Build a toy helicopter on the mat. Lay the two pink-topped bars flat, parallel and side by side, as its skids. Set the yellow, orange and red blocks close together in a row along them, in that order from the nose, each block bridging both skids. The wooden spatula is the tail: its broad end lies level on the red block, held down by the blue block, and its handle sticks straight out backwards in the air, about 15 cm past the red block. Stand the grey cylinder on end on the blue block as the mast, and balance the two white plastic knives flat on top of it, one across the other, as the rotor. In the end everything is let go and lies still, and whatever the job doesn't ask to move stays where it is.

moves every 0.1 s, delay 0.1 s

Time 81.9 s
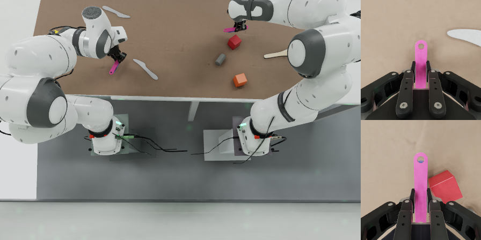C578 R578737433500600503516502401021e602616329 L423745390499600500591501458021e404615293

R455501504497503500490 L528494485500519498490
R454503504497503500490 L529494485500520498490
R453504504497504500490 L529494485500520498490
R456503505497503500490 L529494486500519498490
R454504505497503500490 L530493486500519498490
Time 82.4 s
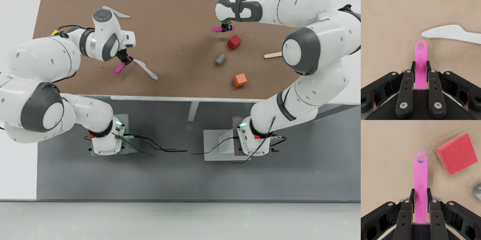C578 R561739434500600503512503401021e599618334 L432745388498600500579502439021e403615292

R453504505497503499490 L531493487499520498490
R455504505497503499490 L530493488499519498490
R453504505497503499490 L531492489499520497490
R452504505497504500490 L532493489499520497490
R455503505497504500490 L531494489498519497490
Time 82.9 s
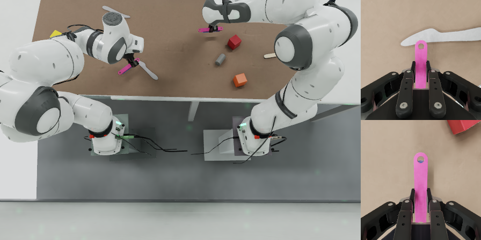C578 R545741435500600503509503400021e595621340 L441744385498600502564503423021e402615292

R454503505497503499490 L532495488498519498490
R453504505497503499490 L534495488497520498490
R455503505497503499490 L533496489497519498490
R453504505497503499490 L534498489497519498490
R452504506497504499490 L535499489496520498490
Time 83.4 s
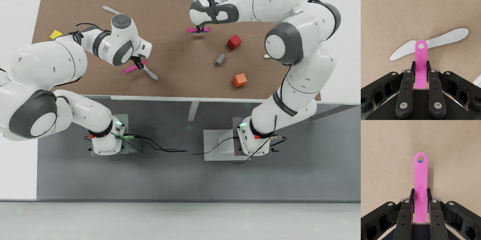C578 R528743436500600502505502400021e589625346 L451742382498600503545504411021e400615292

R454504506497503499490 L534501489496519498490
R453504505497503499490 L536501489495520498490
R455504505497503499490 L536501490495520498490
R460503505497503499490 L534501490495519499490
R466504505497503499490 L534501490496518499490
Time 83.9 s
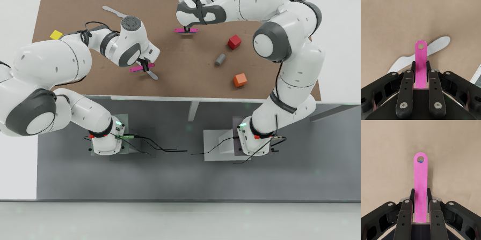C578 R512745437500600502501502400021e583631352 L460741380499600504524504403021e401614295

R472505505498502499490 L532501490496518499490
R479504505 L528502491496516499490
R486506504 L525502491496514499490
R491506503 L522502492496512499490
R494506503 L520501493496511499490
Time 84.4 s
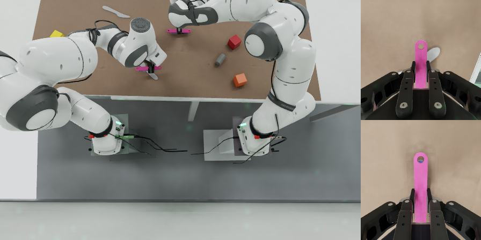C578 R503749438499600502500502400021e578636355 L468741378499600503507503400021e402614299

R495506503 L516501494496508499490
R496506503 L512502494496506499490
R496505503 L509502494496504499490
R496504504 L507502494496504499490
R496504504 L507501494497503499490
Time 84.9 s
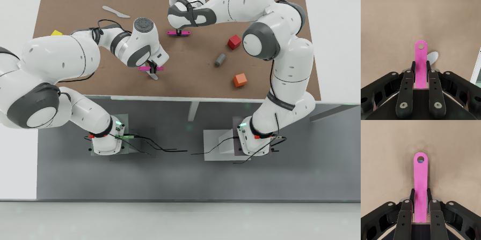C578 R503752437500600500500500400021e577638357 L471741377499600503501503400021e403614300

R496502504 L507501494497503499490
R495500504 L507501495497502499490
R495499505 L506501496497501499490
R495498505 L504501498
R495498505 L502501499
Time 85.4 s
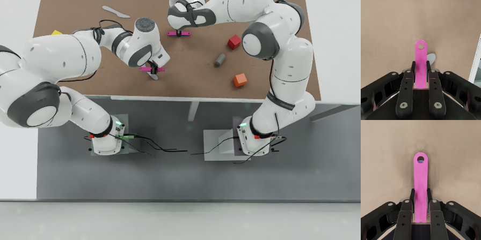C578 R503753437501600500500500400021e577638357 L473741376500600501499501400021e403614301

R495499505
R496499504
R497500502
hold
hold
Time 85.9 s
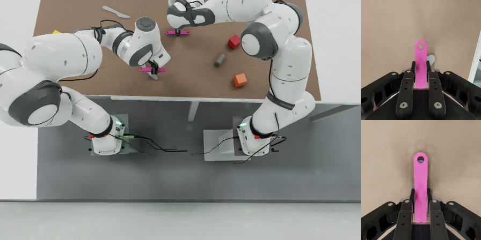C578 R501753439500600501499501400021e577639358 L473742376500600500499500400021e404614302

R502499498
R502499498
R502499499
R502499499
hold
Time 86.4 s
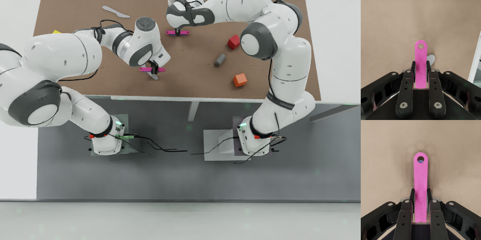C578 R501753439500600500499500400021e576640358 L473742376500600500499500400021e404614302

hold
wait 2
R501499499500501500514
R501499499500501500505
R501499499500501500505
hold
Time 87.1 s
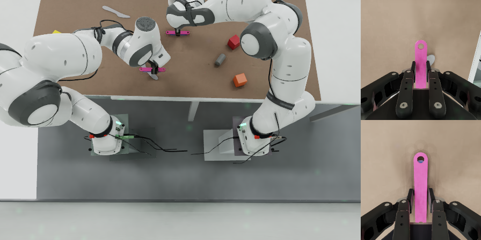C578 R502753439501600500499500400028e576640358 L473742376500600500499500400021e404614302

hold
hold
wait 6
R501489499
R501480499
R506472494500496501500
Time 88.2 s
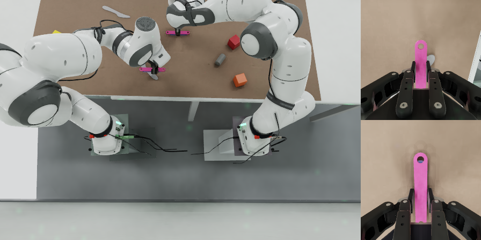C578 R502752439501600500498500400026e577639357 L473742376500600500499500400021e404614302

R510468489499493502500
R520476478499486504500
R530485469498481506500
R527494471497483506500
R530497469498482507507
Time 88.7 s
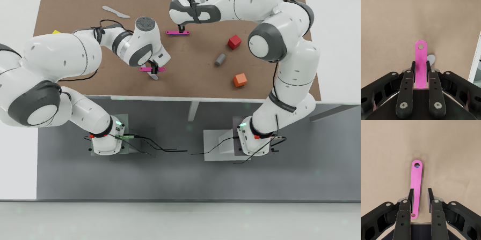C578 R507743435500600500510500400026e581632352 L473741376500600500499500400021e404614302

R529497467498480508507
R522498472499484508507
R525497470499483508507
R528495468499480508507
R522496474499483507506
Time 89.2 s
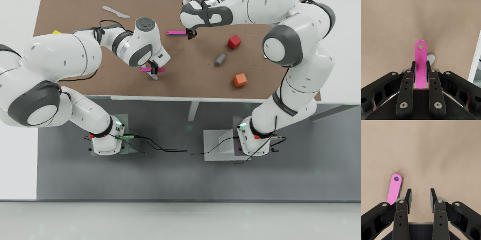C578 R517742425496600496530498405037e588624344 L473741376500600500499500400021e404614302

R525495473499483507507
R527495471499481508507
R521496476500484507507
R525495475500483507507
R527494472500481507507
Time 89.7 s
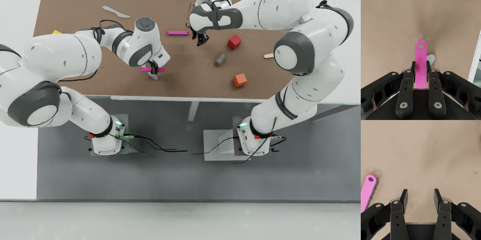C578 R527741415492599491550496414047e593619335 L473741376500600500499500400021e404614301

R521495477500484507506
R526494475499483506507
R528493472499481506507
R523494476499484505507
R526493473498483505507
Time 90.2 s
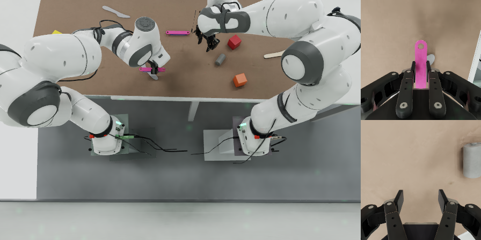C578 R536740406489598486568497427061e596616326 L473741376500600500499500400021e404614301

R529493471497481506507
R524493476498484506506
R527493475498483506507
R530492472497481505507
R524493477498484505507
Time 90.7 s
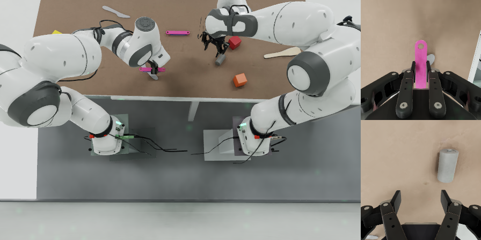C578 R546739396490597480582497443071e599614317 L473741376500600500499500400021e404614301

R526492476498483505500
R528492473497481506500
R523493477498484505500
R526493476498483505500
R528492473497481505500
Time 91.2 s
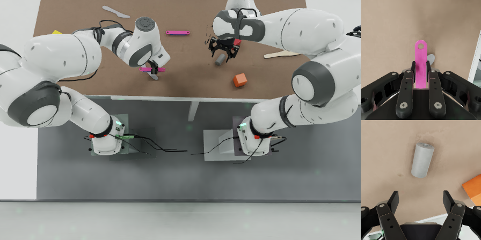C578 R556737387492596473592496462074e601613309 L473741376500600500499500400021e404614301

R523493478498484505500
R527493477498483504500
R531493475498481504500
R527495479498483503500
R530495478498482502500
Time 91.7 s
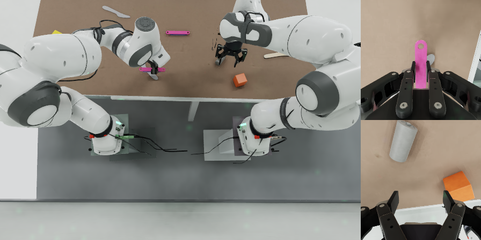C578 R565736377495594465598498481074e603612302 L473741376500600500499500400021e404614301

R533496475498479502500
R527496480499483502500
R529496478499482502500
R529496477499481502500
R527496479499482502500
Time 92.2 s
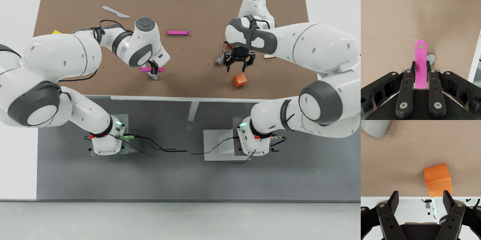C578 R575735368502592460600498502074e604613296 L473741376500600500499500400021e404614301

R524496481499484502500
R521497484499486502500
R518497486500487502500
R515497488500488502500
R511497492501490502500
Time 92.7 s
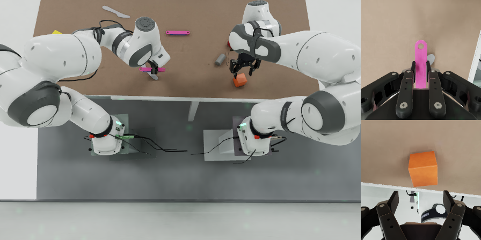C578 R583735361509590458598499517074e606614290 L473741376500600500499500400021e404614301

R509497493501492502500
R509497494501492502500
R509497494500492502500
R509497494500492502500
R509497494501492502500
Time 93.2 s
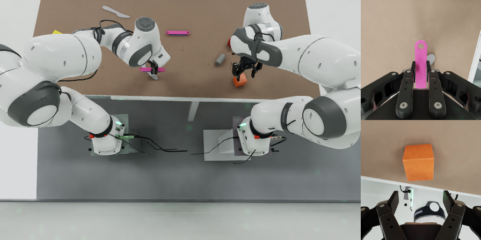C578 R586734358512589457597499524074e607614287 L473741376500600500499500400021e404614301

R507498496501493502500
R505498498501495502500
R503497499502496502500
R502497500502496502500
R502497501502496502500
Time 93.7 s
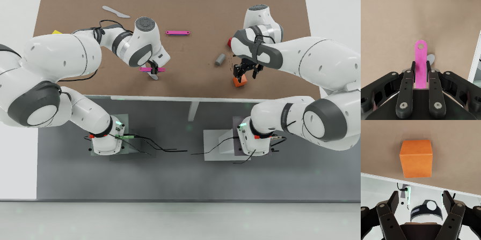C578 R588734357513589457596499527074e607615285 L473741376500600500499500400021e404614301

R502497501501496502500
R502498501501497502500
R502499500
hold
hold
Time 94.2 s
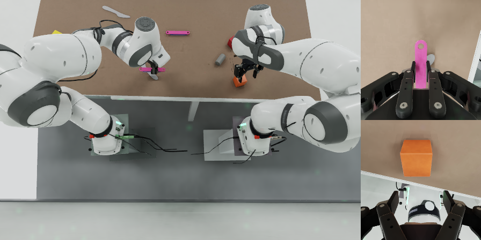C578 R588734357513590458595500530074e607615283 L473741376500600500499500400021e404614301

hold
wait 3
R495505507 L505501508
R490509514 L509501516
R487517518 L516502529
R484525521 L523505540
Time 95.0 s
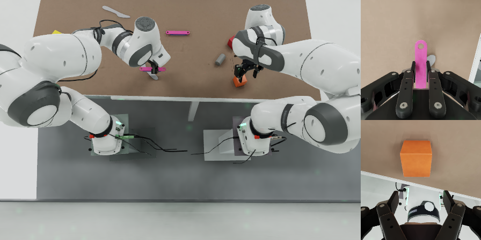C578 R588734357513591460595500530074e607615284 L474741377501600501499501400021e404614302

R485525519 L521508540
R487526515497501499500 L523512545
R488526512497502498500 L524514548498500502490
R490523511498502498500 L523513547
R491521510499502498500 L524513549
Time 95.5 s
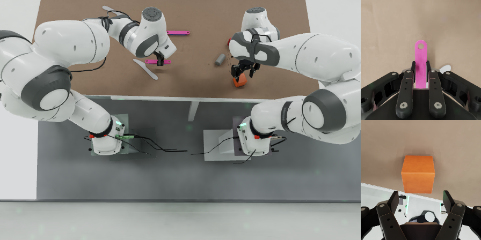C578 R586741361512591460595501531074e606613291 L481740388502600501498501400021e410614312

R492520509499502498500 L525513551
R492518508499502498500 L523513547498498502490
R493517506499502498500 L524513549498498502490
R494517506499503498500 L524513550498498503490
R494516506499503498500 L521512546498498503490
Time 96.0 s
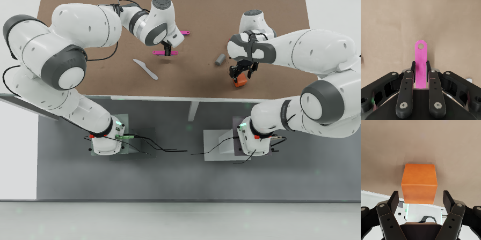C578 R585745362512591459595502532074e605613297 L490742402503600502498502400021e417616326

R495514505499503498500 L522513548498498503490
R495512505499502498500 L522513549498499503490
R495510505500502498500 L520513546498499503490
R495509505500502498500 L519514546498498503490
R495509505500502498500 L518515544498498503490
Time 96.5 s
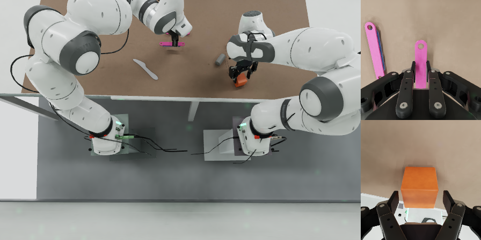C578 R585747362512590459595502532074e605613299 L499742415503600502498502400021e424621337

R495509504500502498500 L515514539498498503490
R496508504499502498500 L512516535498498503490
R497506503 L509517530498498503490
R499502504 L506517524498499503490
R500499504 L503518519498499503490
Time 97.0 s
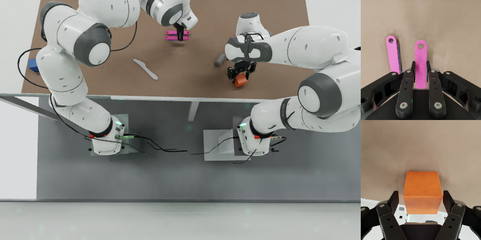C578 R584749362513590459595500530074e604612301 L505744425503600501498501400021e429627346

R500498504 L500519515499499503490
R501497502 L498518513499499503490
R501498500 L498519512499499503490
R501498498 L498519512499498502490
R501498498 L498517512
